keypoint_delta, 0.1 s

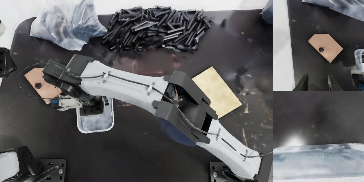R -142 688 230, -1 100 3, -12 -3 99, 0. L -356 529 288, 1 95 32, 100 0 -3, 34. Camera 706, -2 92 38, 100 2 0

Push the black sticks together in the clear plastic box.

R497497496502500500501500500 L500500500505501499496501500
